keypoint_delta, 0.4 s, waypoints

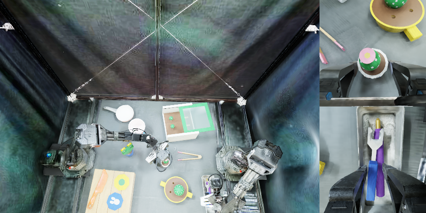R 295 1179 29, -2 93 35, 100 0 6, 23. L 52 1188 202, 50 71 -50, -71 0 -71, 53. Camera 1220, 2 90 43, 100 -2 0

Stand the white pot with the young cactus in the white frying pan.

R487441500486500486476506488 L496461502508499506493500493
